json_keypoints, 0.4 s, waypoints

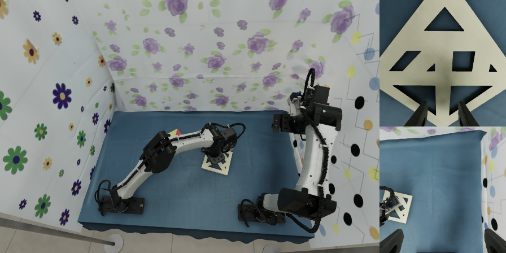R 269 -357 314, 45 0 -89, -2 -100 -1, 94. L 239 -102 34, 2 -8 -100, -86 -51 3, 35. Camera -185 -10 967, 55 4 -83, 6 -100 0
{"right": {"points": [214.5, -357.0, 421.4, 269.7, -299.8, 315.0, 267.9, -413.8, 313.8]}, "left": {"points": [237.7, -92.3, 154.1, 215.7, -115.9, 35.2, 263.3, -87.6, 33.7]}}

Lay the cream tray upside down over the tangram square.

{"left": {"points": [238.0, -93.6, 139.4, 216.2, -116.9, 20.5, 263.4, -88.7, 19.1]}}
